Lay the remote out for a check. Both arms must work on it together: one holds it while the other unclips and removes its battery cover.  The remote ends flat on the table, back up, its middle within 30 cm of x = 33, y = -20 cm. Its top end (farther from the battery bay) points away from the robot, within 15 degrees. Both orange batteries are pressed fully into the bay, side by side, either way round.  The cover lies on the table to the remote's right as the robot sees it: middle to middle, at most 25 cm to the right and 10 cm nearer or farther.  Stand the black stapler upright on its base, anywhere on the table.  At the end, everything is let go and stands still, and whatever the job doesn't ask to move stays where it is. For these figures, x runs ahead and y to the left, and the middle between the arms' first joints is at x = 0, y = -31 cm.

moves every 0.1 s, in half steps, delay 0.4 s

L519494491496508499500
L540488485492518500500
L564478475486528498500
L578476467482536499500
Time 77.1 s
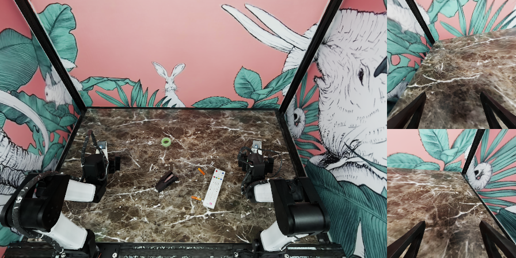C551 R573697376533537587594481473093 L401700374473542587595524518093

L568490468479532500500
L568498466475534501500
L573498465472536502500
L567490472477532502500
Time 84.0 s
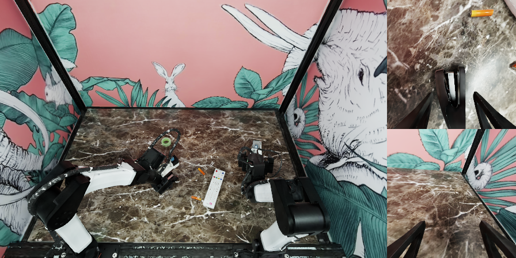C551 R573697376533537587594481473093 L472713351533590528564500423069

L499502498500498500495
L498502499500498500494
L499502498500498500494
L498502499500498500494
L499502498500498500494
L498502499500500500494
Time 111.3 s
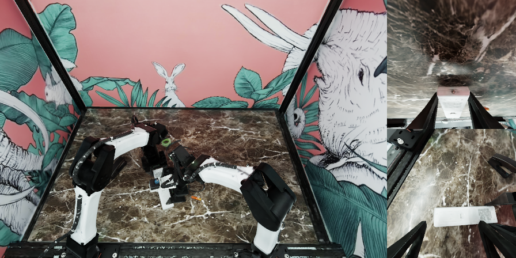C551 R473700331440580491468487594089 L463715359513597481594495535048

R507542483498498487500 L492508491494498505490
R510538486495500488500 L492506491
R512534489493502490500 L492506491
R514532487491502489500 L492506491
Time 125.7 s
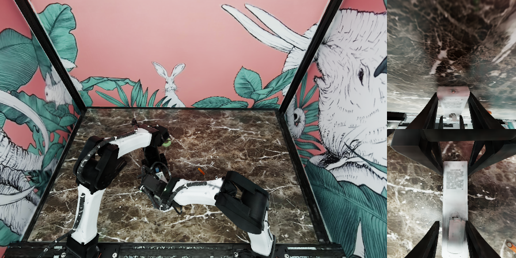C551 R470713334478589540592505538044 L462717356509597475592501538048

R506500502 L499506502
R504500501 L499506502
L499506502
L499506502
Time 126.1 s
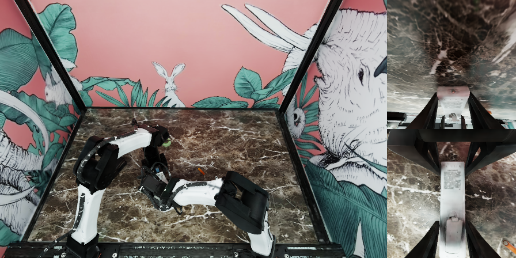C551 R472712335481588543593502537044 L462717356509597475592501538048

L499506502
L499506502
R501502498498500499494 L499506502
R501502498498500499494 L499506502
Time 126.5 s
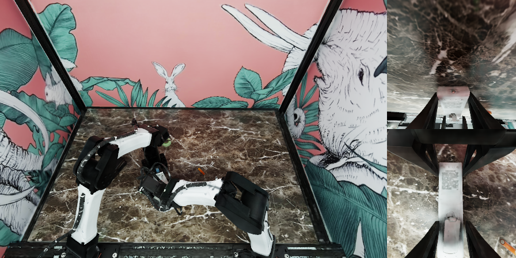C551 R472712335482588544593500537044 L462717356509597475592501538048

R501502498498500499489 L499506502
R498502499500500500489 L499506502
R498502499500500500489 L499506502
R498500499499500502489 L499506502
R498500499499500502489 L499506502
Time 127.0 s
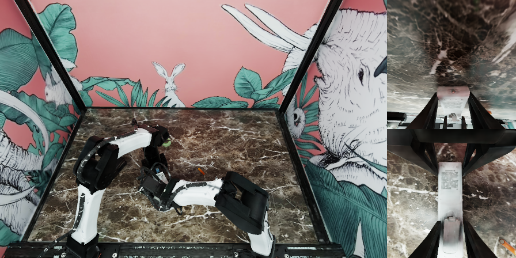C551 R472712335483588544593500537035 L462717356509597475592501538048

R498500499500498500489 L499506502
R498500499500498500494 L499506502
R500500500500498500494 L499506502
R499498502504498501494 L499506502
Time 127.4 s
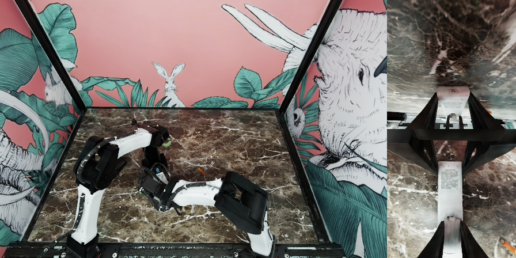C551 R472713335483588544593500537024 L462717356509597475592501538048

R499496504507498504504 L499506504
R497492510509500505500 L499506502
R498490514511500505500 L499506502
R499486518511502505500 L499506502
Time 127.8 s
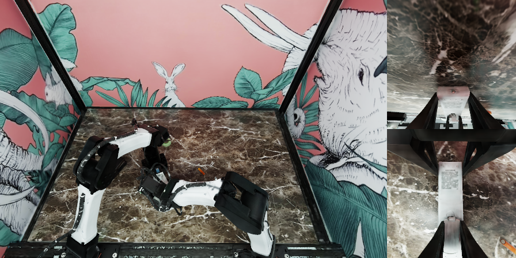C551 R472713335482588544593500537024 L462717356509597475592501538048

R500484523508504507500 L499506502
R500486521508504507500 L499506502
R501486519507504506500 L499506504
R500478515508502509500 L499506502
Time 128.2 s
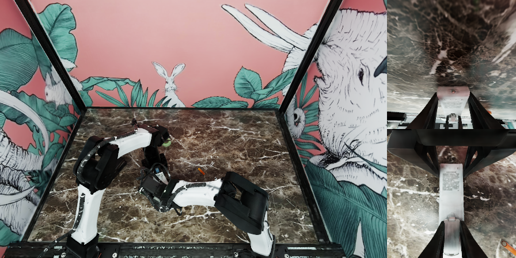C551 R471712336481587546593501537024 L462717356509597475592501538048

R500470515507502510500 L499506502
R516466525505502510500 L499506502
R532460539504502509500 L499506502
R553466555500502506500 L499506502
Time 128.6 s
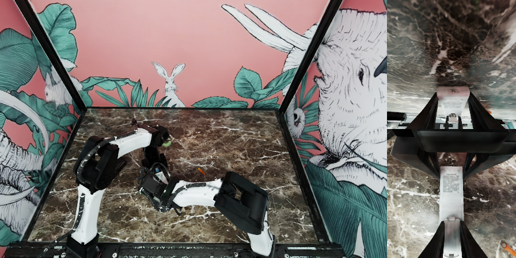C551 R471712336481586547593500537023 L462717356509597475592501538048

R563476562494500505500 L499506502
R551486548494496505500 L499506502
R550492542491494504500 L499506502
R552492542491492504500 L499506504
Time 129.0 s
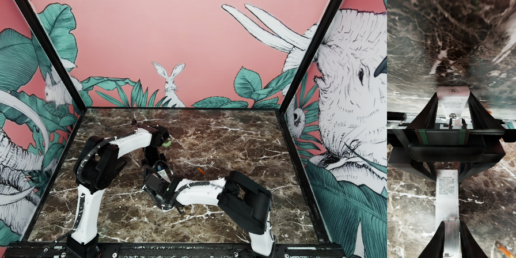C551 R475710341481586548593501536023 L462717356509597475592501538048

R542488535493492504500 L499506504
R548490537493492502500 L499506502
R544492529491492502500 L499506502
R544496527492492500500 L499506504
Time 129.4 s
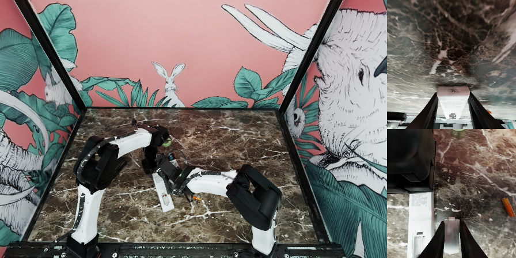C551 R485710349483588544594501535023 L462717356509597475592501538048

R529494515493492502500 L499506502
R517504507494494500500 L499506502
R506512500492494500500 L499506502
R505520497492496498500 L499506502
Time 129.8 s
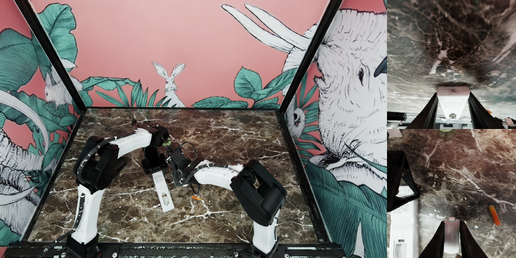C551 R492711356483590540594502535023 L462717356509597475592501538048

R506524500490498497500 L499506502
R504518501492498498500 L499506502
R501512502494498500500 L499506502
R499508504496500501500 L499506502
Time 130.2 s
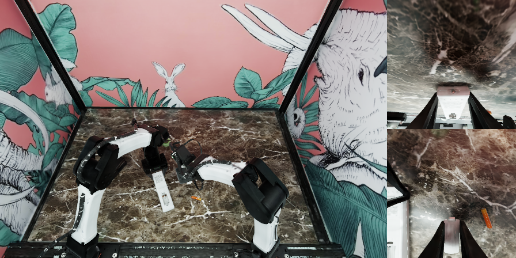C551 R495712357484591538593501537023 L462717356509597475592501538048

R501512504496500501500 L499506502
R501516504494500498500 L499506502
R501512504 L499506504
R498504506 L499506502
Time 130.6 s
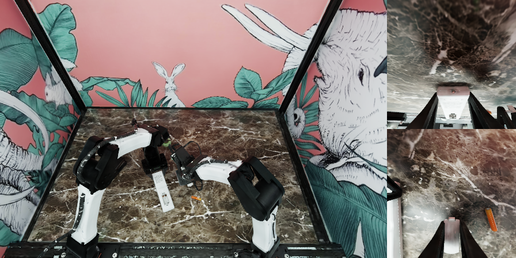C551 R495715357486593535593500538023 L462717356509597475592501538048

R498498506 L499506502
R501496504 L499506502
R501498504 L499506502
L499506502
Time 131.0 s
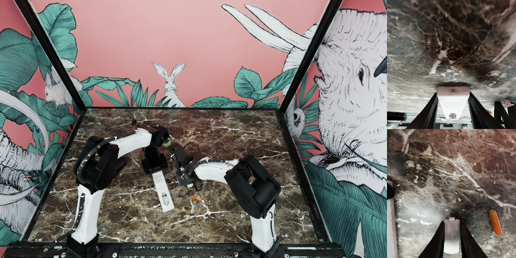C551 R495718357487593534593499538023 L462717356509597475592501538048

L499506504
L499506504
L499506502
L499506502
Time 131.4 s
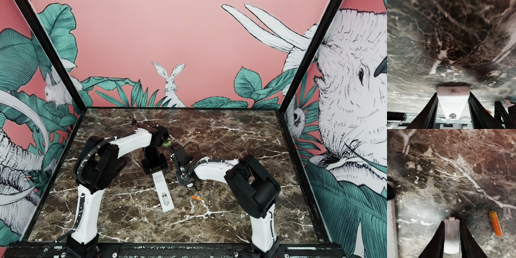C551 R495718357487593533593500538023 L462717356509597475592501538048

L499506504
L499506502
L499506502
L499506502
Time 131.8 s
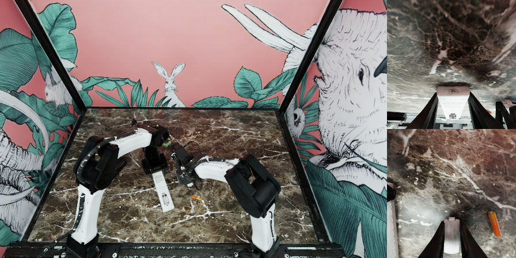C551 R495718357486593533593500538023 L462717356509597475592501538048

R500500500500500500517 L499506502
R500500500500500500517 L499506504
R500500500500500500511 L499506502
L499506502
L499506502
L499506502
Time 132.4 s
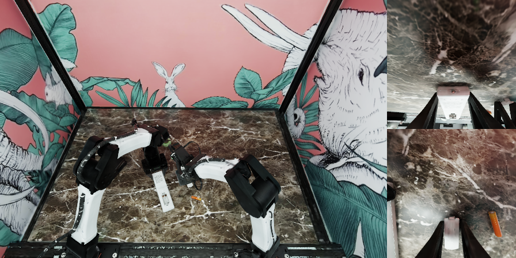C551 R495718357486594533593500538039 L462717356509597475592501538048

R500480500503500503500 L499506502
R500462500507500506500 L499506504
R512444510508490507500 L499506502
R522426519510482509500 L499506502
R539436532505470506494 L499506504
R543458531500464500494 L499506502
R538478526497462495493 L499506502
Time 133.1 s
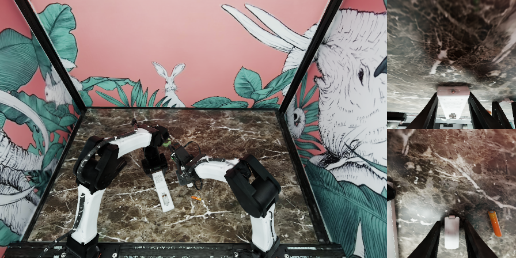C551 R495716357486593533592501539039 L462717356509597475592501538048

R525490516497462495500 L499506502
R516498509499466498500 L499506502
R511506505497470497500 L499506502
R510510503496476499500 L499506502
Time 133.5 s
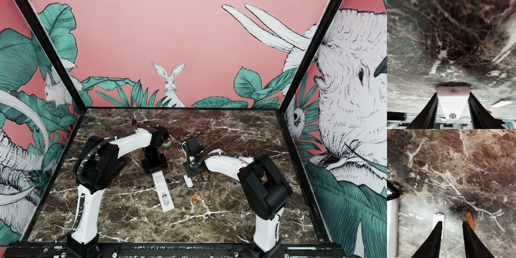C551 R503709364481593532588501548032 L462717356509597475592501538048

R509510505496480499500 L499506502
R507508504498484499500 L499506504
R505506506498484499500 L499506502
R505506506498484499500 L501506502
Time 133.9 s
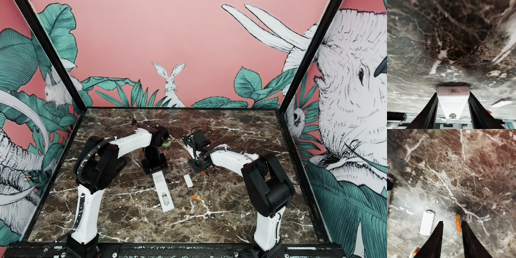C551 R506709367479593529580500559031 L462717356509597475592501538048

R503504503498488499500 L499506502
R500502500498492501500 L499506502
R497500495 L499506504
R495500496 L499506504
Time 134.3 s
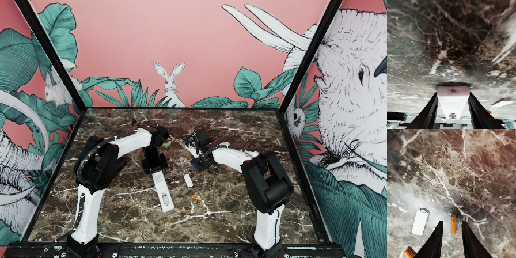C551 R508711368478594526576500565031 L462717356509597475592501538048

R497500497 L499506502
R497500497 L499506502
R497500497 L499506502
L499506504
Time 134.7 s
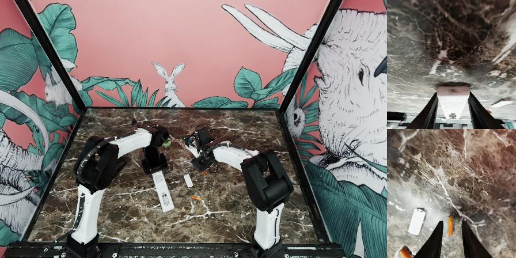C551 R508711369477594525574500567031 L462717356509597475592501538048

L499506502
L499506502
L499506504
L499506502
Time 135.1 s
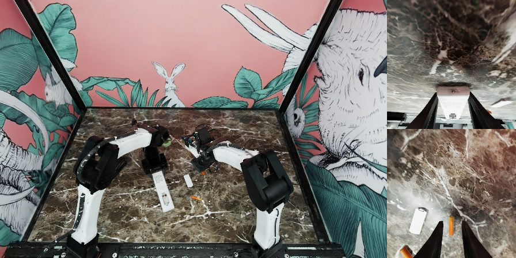C551 R508711368476594524574501567031 L462717356509597475592501538048

L499506502
L499506502
R500510500 L499506502
R498520499 L499506502
R498526499 L499506502
R498522501 L499506502
R498520499504502501500 L499506502
R498522499 L499506502
R501526498 L499506502
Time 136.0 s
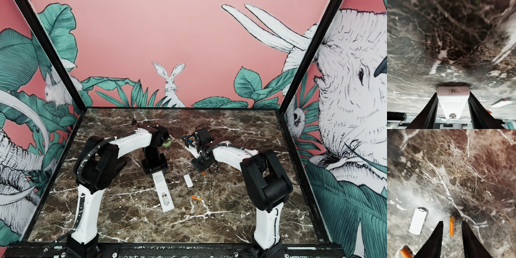C551 R508712368477594523574502567031 L462717356509597475592501538048

R501528498 L499506502
R501526498 L499506502
R501522496 L499506502
R502516499 L499506502
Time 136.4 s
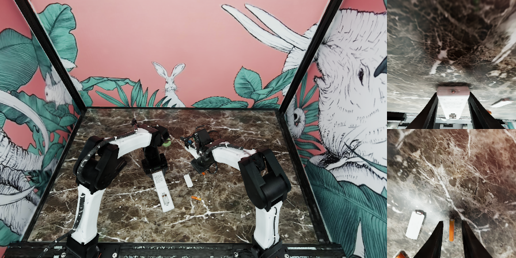C551 R508714369476594524574501567031 L462717356509597475592501538048

R503512497 L499506502
R503510497 L499506504
R503512497 L499506502
R504512495 L499506502
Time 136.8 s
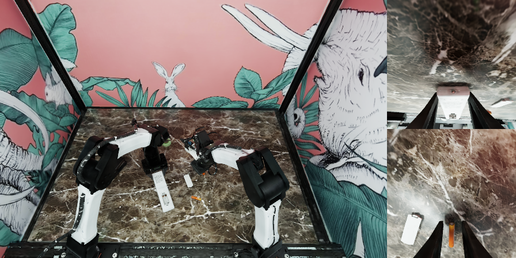C551 R508716369476594525574501567031 L462717356509597475592501538048

R503510497 L499506502
R502506499 L499506502
L499506504
L499506502
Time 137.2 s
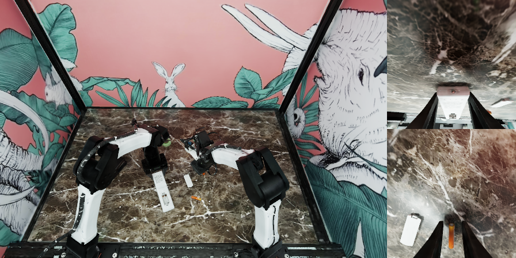C551 R508717369476594525574501567031 L462717356509597475592501538048

L499506502
L499506502
L499506502
R501500498499500498494 L499506502
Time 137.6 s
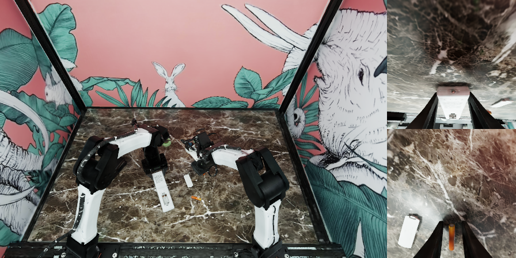C551 R508718369476594525575501566031 L462717356509597475592501538048

R501500498499500498494 L499506504
R501500498498500499488 L499506502
R499498498498500499488 L499506502
R499498498498500499488 L499506502
R499498498500500500491 L499506502
